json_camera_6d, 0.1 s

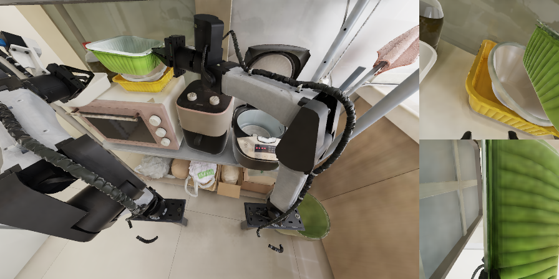R -170 -280 371, -92 -35 16, -13 66 74, 4. L -390 -199 373, 13 -66 74, 87 -28 -40, 28. Camera 557, -3 -65 -76
{"right": {"position": [-0.170, -0.280, 0.371], "rotation": [0.362, -0.662, 0.657, -0.126, 0.663, 0.738], "gripper": 0.004}, "left": {"position": [-0.390, -0.199, 0.373], "rotation": [-0.468, -0.695, -0.546, 0.875, -0.276, -0.398], "gripper": 0.028}}

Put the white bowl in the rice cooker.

{"right": {"position": [-0.113, -0.293, 0.339], "rotation": [0.435, -0.652, 0.621, -0.195, 0.606, 0.771], "gripper": 0.000}, "left": {"position": [-0.386, -0.211, 0.386], "rotation": [-0.454, -0.775, -0.441, 0.856, -0.240, -0.459], "gripper": 0.028}}
